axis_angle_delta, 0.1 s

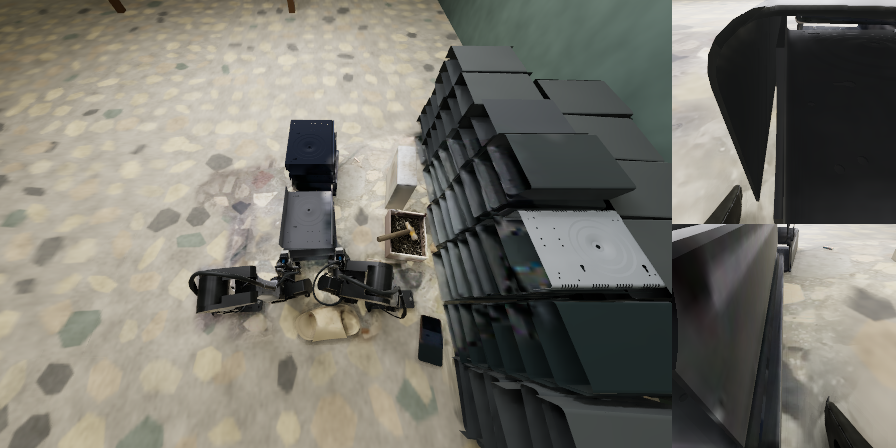R 206 -105 18, 96 4 -28, 4 -100 0, 51. L 199 113 18, 96 7 -27, 7 -100 -1, 51. Camera -25 -86 853, 41 -1 -91, -2 -100 1

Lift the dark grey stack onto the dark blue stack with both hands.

right position: 0.1 0.4 -0.6; rotation: -0.82 0.34 0.46 1.0; gripper: 5.1
left position: 0.2 -0.5 -0.6; rotation: -0.21 0.96 0.18 0.8; gripper: 5.1
